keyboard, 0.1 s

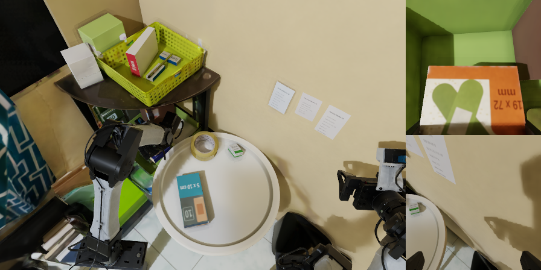R 397 566 244, 4 55 83, 100 0 -5, 95. L -203 897 519, -43 82 37, 68 3 73, 86. Camera 960, 1 84 53, 100 -1 0

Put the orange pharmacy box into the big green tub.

L> a1 f6 s2 x5
